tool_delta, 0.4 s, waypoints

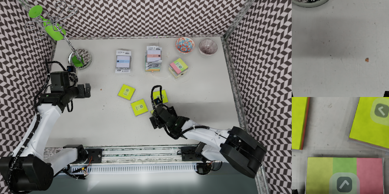R 75 873 206, -23 85 47, 89 -1 46, 94. L -337 754 318, -1 83 56, 100 0 2, 94. Camera 891, 0 94 34, 100 0 0

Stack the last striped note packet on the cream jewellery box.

R500500500500500500474 L500500500500500500501
